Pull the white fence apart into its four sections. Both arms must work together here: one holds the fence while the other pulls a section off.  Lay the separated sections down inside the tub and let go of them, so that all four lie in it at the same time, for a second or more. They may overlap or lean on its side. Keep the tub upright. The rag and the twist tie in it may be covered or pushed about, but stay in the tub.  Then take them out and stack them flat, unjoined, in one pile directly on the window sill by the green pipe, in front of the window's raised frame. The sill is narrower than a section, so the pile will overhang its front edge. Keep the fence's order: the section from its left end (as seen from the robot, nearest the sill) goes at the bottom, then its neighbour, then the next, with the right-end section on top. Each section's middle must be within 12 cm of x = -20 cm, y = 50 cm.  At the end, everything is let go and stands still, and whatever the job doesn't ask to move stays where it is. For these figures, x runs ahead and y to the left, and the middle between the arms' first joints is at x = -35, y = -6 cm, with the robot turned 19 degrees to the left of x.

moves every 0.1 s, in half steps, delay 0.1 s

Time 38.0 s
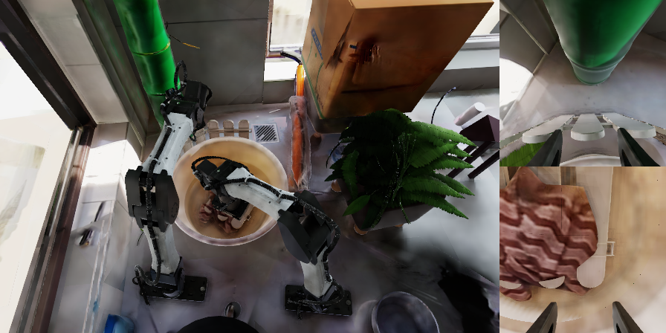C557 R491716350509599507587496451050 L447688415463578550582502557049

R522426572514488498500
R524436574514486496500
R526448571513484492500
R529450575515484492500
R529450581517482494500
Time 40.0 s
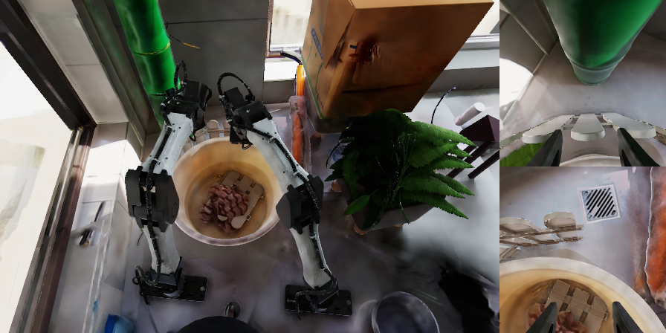C557 R503688406508586551599497490050 L447688415463578550582502557049

R473476618545484509500
R476474605541486509500
R479476595539488510500
R481486585533492508500
R484492576531494509500
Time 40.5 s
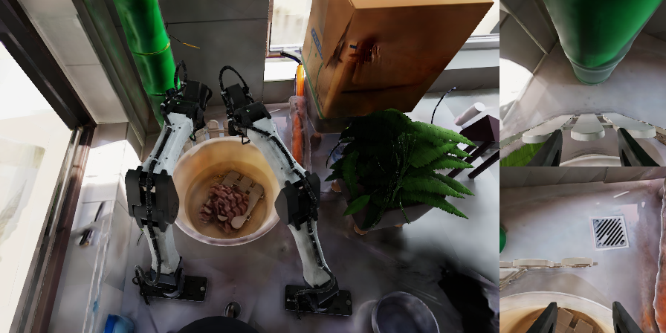C557 R500688417503579561600498498050 L447688415463578550582502557049

R486494572529494509500
R488492570527494509500
R490484570527496511500
R488482570529496511500
R489484564527496511500
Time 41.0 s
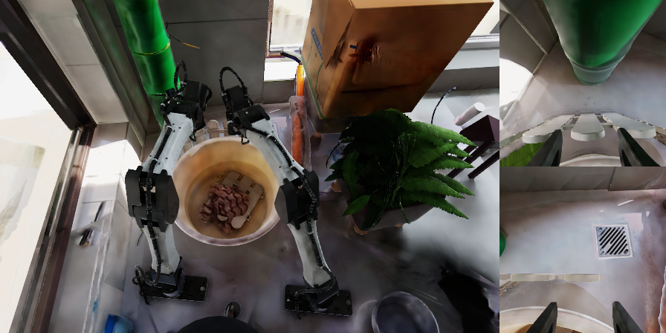C557 R498691421502577564600497501050 L447688415463578550582502557049

R488484558525496511500
R492482551523498511500
R492478549521498512500
R493476549521498512500
R493476547521498512500
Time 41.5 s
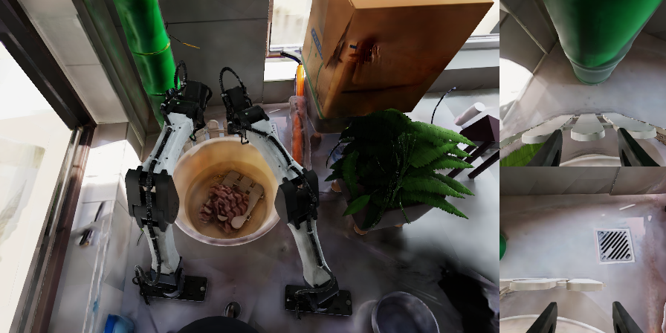C557 R498692423501575566600497502050 L447688415463578550582502557049

R493476547521498512500
R491476547521498512500
R491476547521498512500
R491476547521498512500
R491476547521498512500
R491478547521498512500
R491478545519500512500
R488482538517498510500
R484482532517498510500
R481478530517498510500
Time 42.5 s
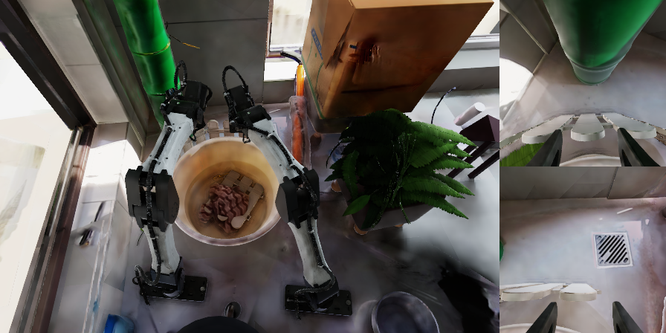C557 R499692425501574567600497501050 L447688415463578550582502557049

R481476530517498510500
R483476528517498510500
R483476528517498510500
R483478528517498510500
R483478528515498510500
R483478528515498510500
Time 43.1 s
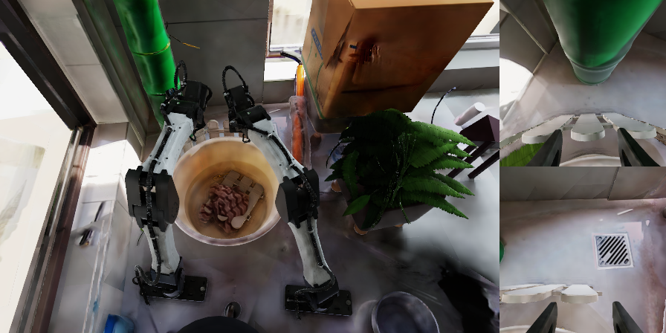C557 R499692425501574567600497501050 L447688415463578550582502557049

R483476528515498510500
R483476528515498510500
R483476528515498510500
R483474528517498510500
R483472528517498510500
R485472526515498510500
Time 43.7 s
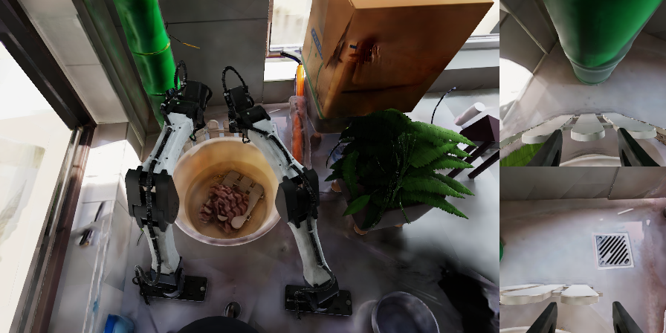C557 R499692426501574568600497501050 L447688415463578550582502557049

R485474524515498510500
R485474524515498508500
R483472530515498508500 L500516498
R482468536515498508500 L498532498
R482482536513498509500 L498544500
R487500526511498507500 L499536506506500497500
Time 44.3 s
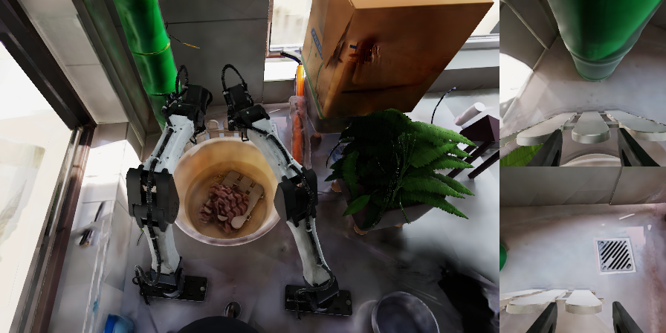C557 R498691428500572570600498502050 L446694414462580547582505557049

R492508515509498507500 L501512512512500497500
R492514515509498507500 L502504514514500496495
R490496517513498509500 L504498516514500496495
R489474523519498512500 L503498512512500497500
R487464526522498514495 L503488512512500497500
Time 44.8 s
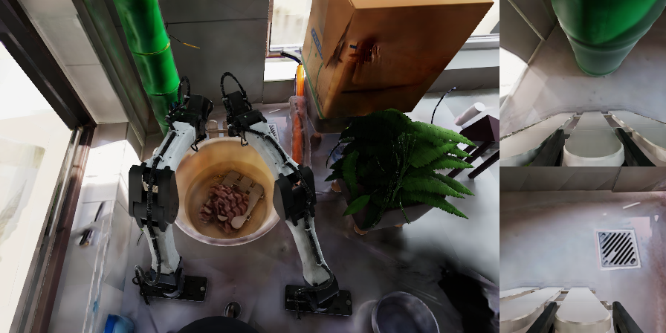C557 R498701427502575566600495502050 L446702413462580546582506558045

R489462523522498514495 L503486510510500497500
R490466517517498512500 L503486506508500497500
R493472511515498510500 L502488504508500497500
R493476511513498509500 L502488502506500497500
R495476509511498509500 L502488502506500497500
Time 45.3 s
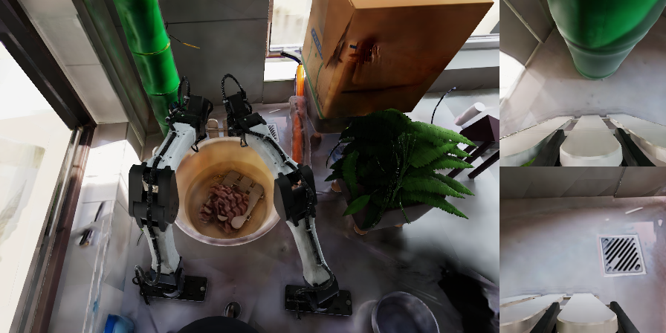C557 R497702430500572569600498502045 L446702415462579548581504558045

R495478507509498507500 L504488500
R495478507509498507500 L504488500
R494478505509498507500 L504488500
R494478505509498507500 L504488500
R496478504509498507500 L504488500
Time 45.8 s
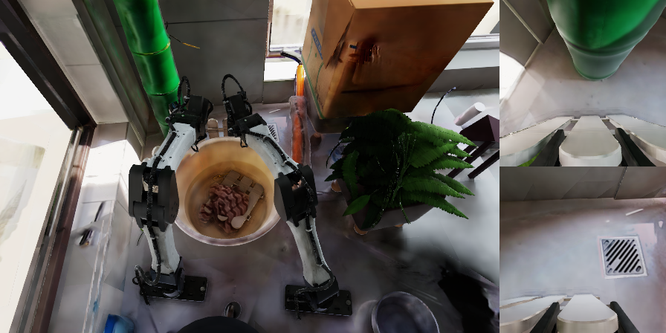C557 R497702430500571570600498501045 L446702415462579548581504558045

R496478502507498507500 L502488498
R496478502507498505500 L502488498
R496478502507498505500 L502488498
R496478502507498505500 L502488498
R496478502507498505500 L502488498
R496478502507498505500 L504488498
R496478502507498505500 L502488498
R496478502507498505500 L502488498
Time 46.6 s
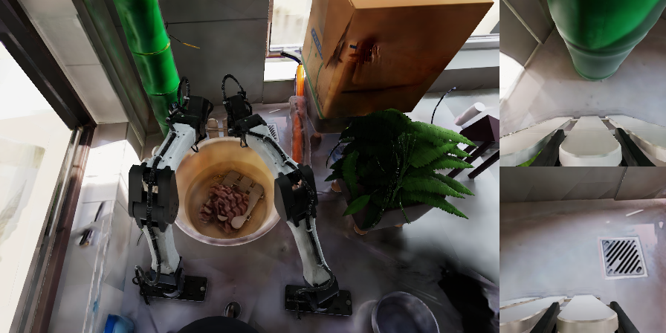C557 R497702430500571570600499501045 L446702415462579549581503558045

R496478502507498505500 L502488500
R496480502507498505500 L502488500
R496480504505498506500 L504488500
R497480506504498504500 L504488500
R497480506504500504500 L502488500
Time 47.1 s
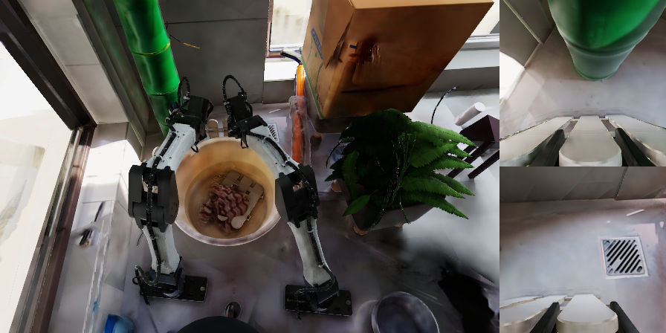C557 R497702430499571571600500502045 L446702415462579549581503558045

R497480506506500503500 L502488500
R497480506506500503500 L502488500
R497480506506500503500 L504488500
R497480506506500503500 L502488500
R497480506504500504500 L504488500
R497480506504500504500 L504490500
R497480506504500504500 L504490500
R497480506504500504500 L502490500
R497480506506500503480 L502490500502502498480
R497480506506500503480 L502490500502502498480
R496482504504500504487 L504490500502502498487
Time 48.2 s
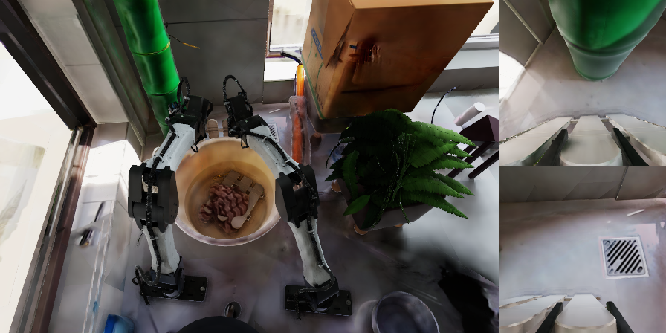C557 R497702430499571571600500502039 L446702415462579549581503558039

R496482504504500504488 L504490500502502498487
R496480504504500504488 L504490500502502498487
R511478505506500503490 L502488498
R525474505506500503490 L500488496
R539472506 L495488494
R551470506 L493488495
R563466509506502501490 L487490495
R574462510506502499490 L481492496
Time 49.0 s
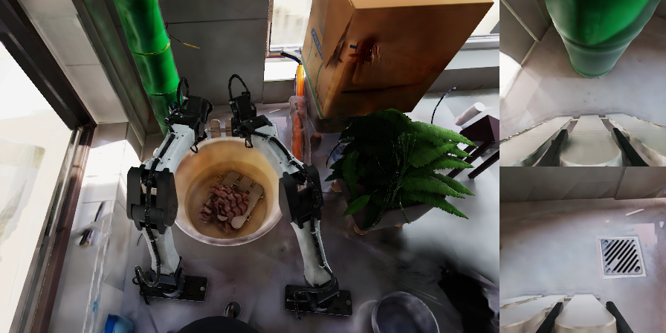C557 R500701430496571570600502504038 L447702414466580550583501556038

R567448506506502497490 L480494498501496506490
R538446502506500499490 L486492500503498506490
R509456495 L492490501503498506490
R497460492 L494492503503498506490
R491456493 L497490506503498506490
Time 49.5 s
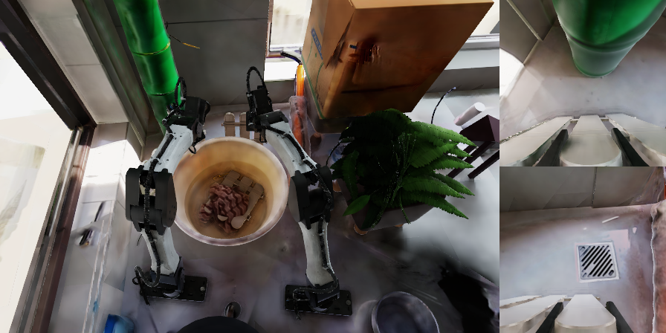C557 R513696432500570571600500500038 L446702413465580549582501557038

R489452493 L499490508503498506490
R489456493 L499490508503498506490
R491466491 L497490510503498506490
R491468491 L499490510503498506490
R491470493 L501490512
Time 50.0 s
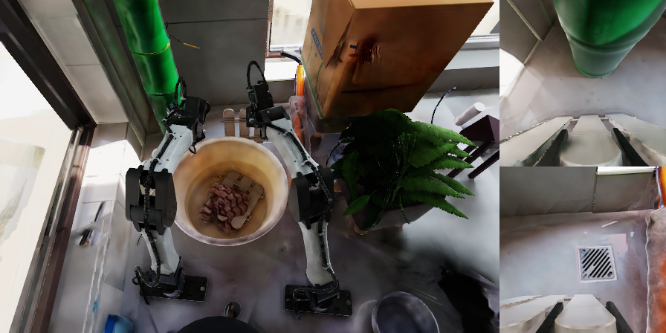C557 R512690431499569572600501501038 L446702413465580549582501557038

R489474493 L501490512
R489484495 L501490512
R489496495 L501490512
R489496495 L501490512
R490494497 L501494512
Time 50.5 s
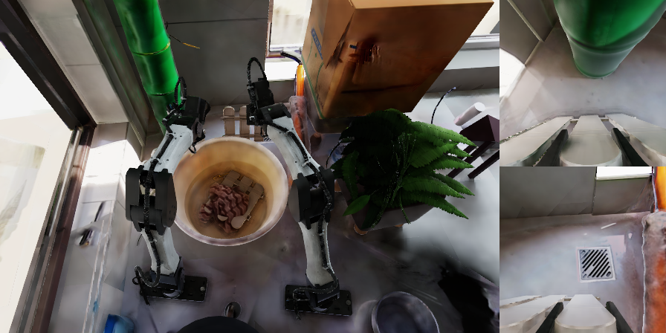C557 R513687431499569572600501501038 L446701413464579549582501558038

R488494497 L499500508
R488494497 L498508502
R488494497 L498510502
R488494497 L498510502
R488494499 L500510502
R488494499 L500510502
R490494499 L500508502
R488494497 L500508502
R488494497 L498510502
R488494497 L500510502
R488494499 L500510502
R490494499 L500510502
R488494497 L500510502
R488494497 L500510502
R488494497 L500508500
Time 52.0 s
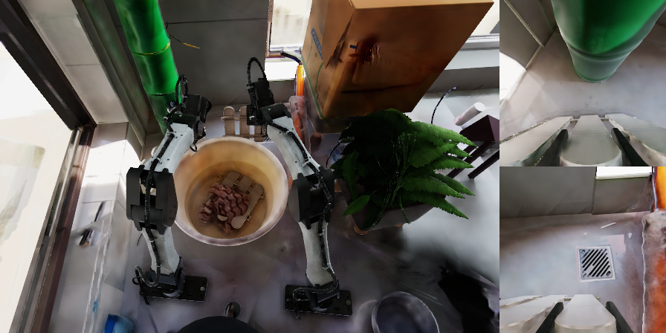C557 R513687431499569572600500501038 L446700415463578550581501558038

R488494499
R488494499
R488494499
R488494499
R488494497
R492498499
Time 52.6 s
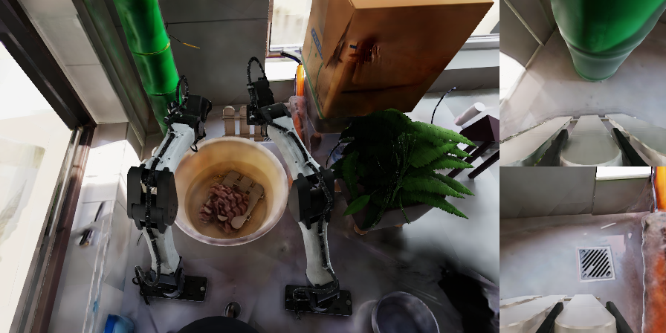C557 R513686431499569572600501501038 L446701415462578549581502558038

R494502499
R494504499
R494504499
R494476485502504502490 L500498500500500500514
R497450470506508503490 L500498500500500500512
R496444468507510505490 L500498500500500500509
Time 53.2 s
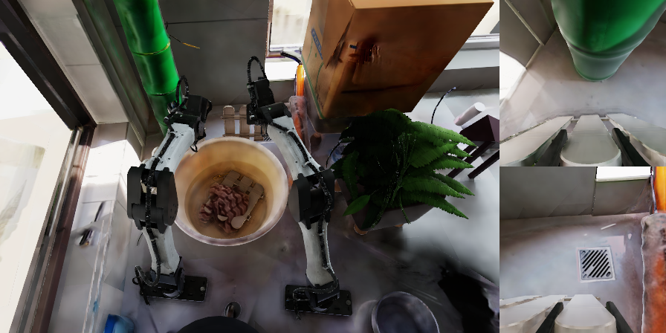C557 R513686430499569572600501501038 L446701415462578549581502558045

R497420458511514507490
R501410454513520507490
R506406449513524505490
R508426461510520503490
R508414445511526505490 L502476500
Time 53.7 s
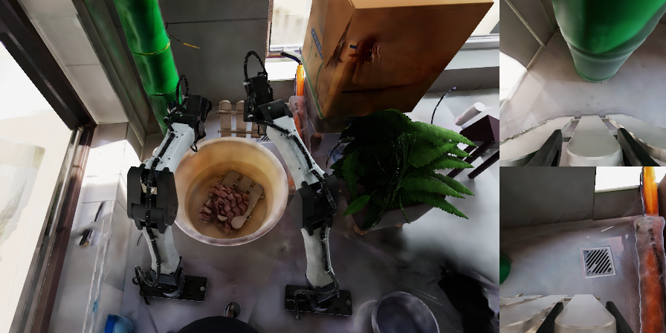C557 R510674424500566575600504497038 L445700415462578549581503559050

R510402426509530505490 L502450500
R504412409505534506490 L500430498
R500424397501534506490 L499430492
R504450395494534505490 L496440484494500501500
R507490401484534504490 L479464460492492501500
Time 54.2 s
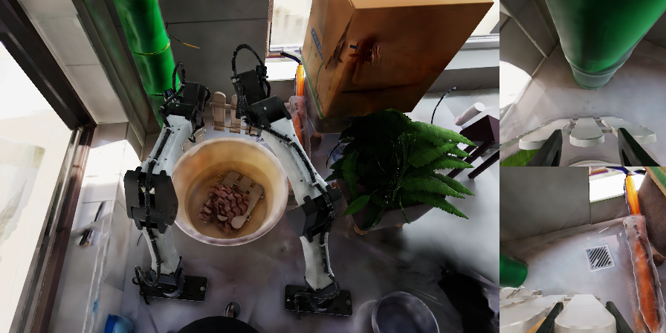C557 R506658411505563578599510486038 L446687416462576553581499559050

R507522403478534502490 L463484442492482503500
R505544405474532501490 L451496423494476505500
R510538428480526498490 L456492433498478504500
R508542433480526498490 L448484431504474504500
R510550430476526499490 L438486433506470503500
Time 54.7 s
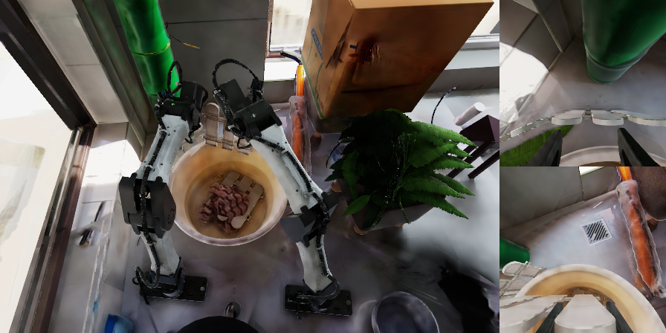C557 R503660396510572568596512473038 L442683408457577548577503564050

R505562421472526499490 L429496422504466504500
R507550437478520499490 L443496438504474504500
R505554437474518501490 L445498440506474503500
R503558435472518503490 L445502440506474503500
R500566430468516506490 L438506435504470504500
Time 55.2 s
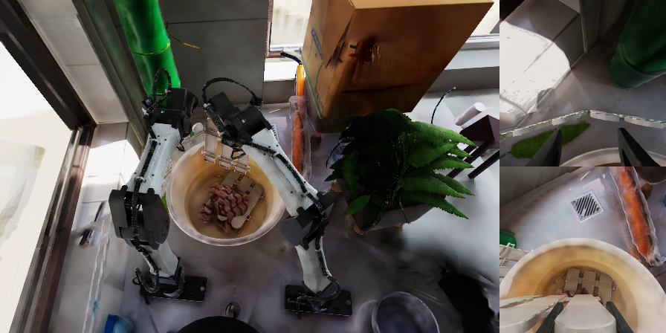C557 R501669386515581556592509462038 L433682398449575542567504574049

R495576422462514506490 L437508439509470505500
R493578422461514508490 L439512442509472505500
R496568430463512508490 L448514450509476505500
R496570428461512508490 L451514459510478503500
R494572426459510509490 L456516463512480503500
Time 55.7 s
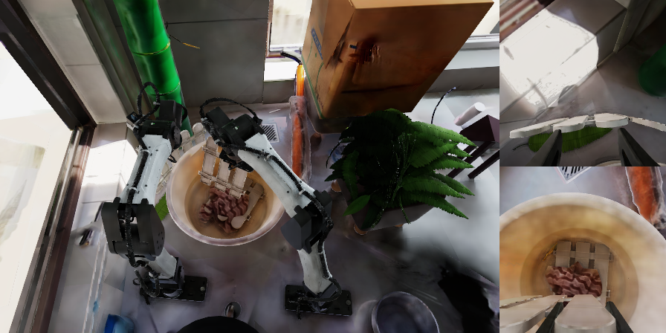C557 R499683376513592537589506455038 L423685388442574534556506583049

R497554440468510506490 L465512472510484503500
R498550446470508505490 L476504483510488503500
R498548448471508507490 L485496494512492503500
R501562456476506505505 L489498493510494501500
R502570468484506502500 L489498491508494501500
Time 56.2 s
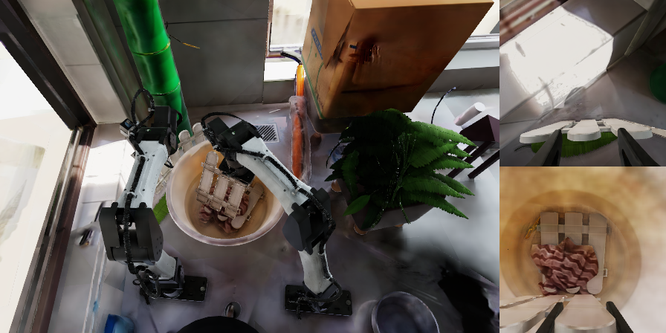C557 R497693367509598519588501452039 L420688385439573532551505586049

R511568495500506496500 L489496491508494501500
R518562520513506492500 L489498491508494501500
R524562536523506489500 L489498491508494501500
R531566543528504485500 L489498491508494501500
R534580552532504478500 L489498489506494501500
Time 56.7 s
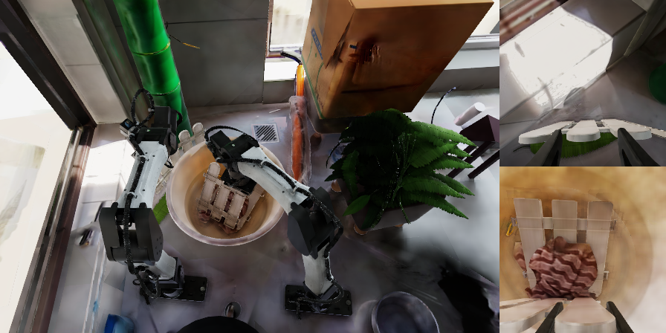C557 R498705365508598518587502451039 L420688385439572532551505586049

R539584558535504474500 L489498489506494501500
R538588552535506472500 L491496491506494501500
R538586548537504472500 L491498493506496501500
R537580544533504474500 L491498493504496500500
R535578538526504477500 L493498493
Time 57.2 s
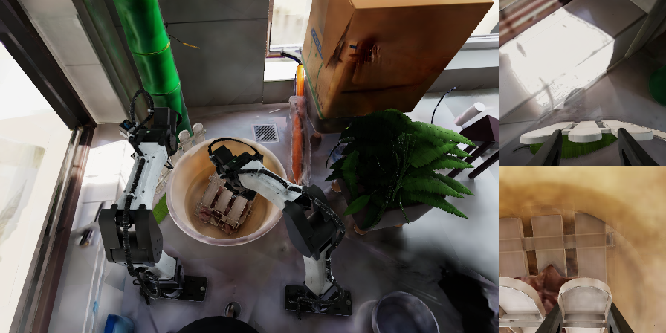C557 R501720372514594532587504451039 L419687385439572533550504586049

R532572533518504480500 L493498495
R529574525512504481500 L493498495
R528566519510504481500 L493498495
R532556513506506479500 L493498495
R533546508506506479500 L493498495
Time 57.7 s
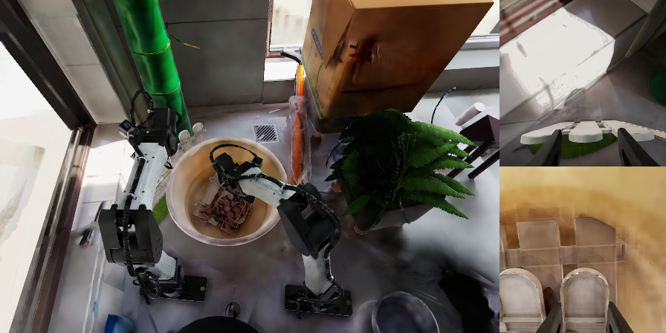C557 R501727375514591539588507452039 L419687384439572533550504586049

R533542506504506479500 L493498495
R533540504504506479514 L495498494
R534540502502506480507 L498498496
R534540498500506480500
R533538492498506482500
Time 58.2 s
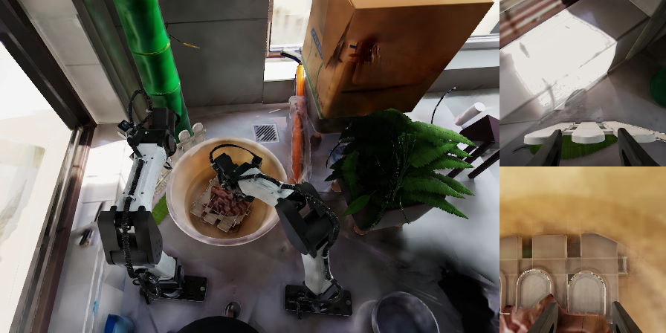C557 R501727377515589542587508452047 L418687384438572533549503587049

R535538490496506482500
R535540488496504482500
R535538488494504483500
R535510488494504483500
R533478488494506483500
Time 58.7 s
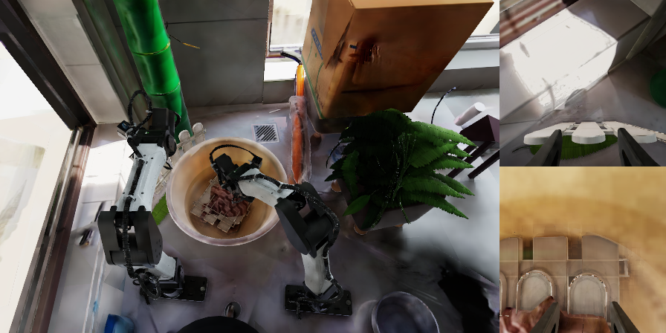C557 R501728378515589543587508452046 L418687384438572533549503587049

R526450497498500482505
R517426506502496484505
R519432504502494484500
R508438513506482483500
R497444523508474483500
